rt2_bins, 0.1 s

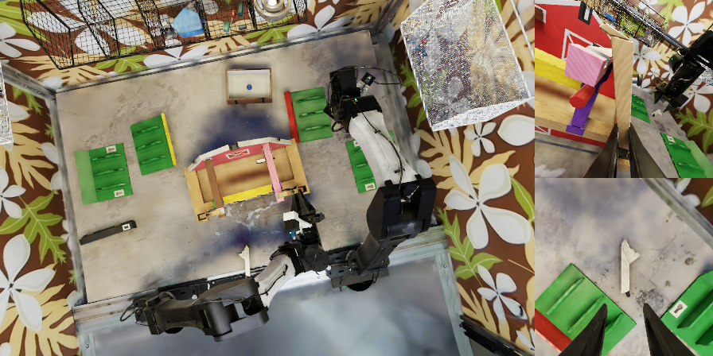R 464 -360 65, 25 -29 -92, -74 -67 0, 44. L 244 -159 110, 100 5 -1, 4 -89 46, 13. Camera 248 -70 867, 8 -2 -100, -21 -98 0

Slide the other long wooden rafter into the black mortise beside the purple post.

0 128 128 128 128 128 128 134 128 128 128 128 129 128 255
